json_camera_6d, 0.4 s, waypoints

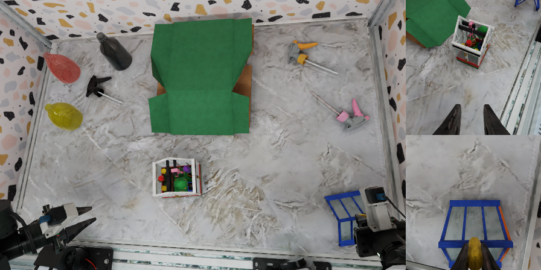R 376 198 667, 6 -23 97, 97 -21 -11, 16. L -277 196 689, 79 -23 57, 47 82 -32, 26. Camera 844, -17 -27 -95
{"right": {"position": [0.376, 0.198, 0.667], "rotation": [-0.226, -0.952, -0.208, 0.972, -0.207, -0.106], "gripper": 0.016}, "left": {"position": [-0.277, 0.196, 0.689], "rotation": [0.392, -0.519, -0.760, 0.473, 0.822, -0.318], "gripper": 0.026}}

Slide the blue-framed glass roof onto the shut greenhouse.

{"right": {"position": [0.363, 0.140, 0.608], "rotation": [-0.350, -0.915, -0.200, 0.937, -0.341, -0.076], "gripper": 0.000}, "left": {"position": [-0.277, 0.196, 0.689], "rotation": [0.392, -0.521, -0.759, 0.472, 0.821, -0.320], "gripper": 0.027}}
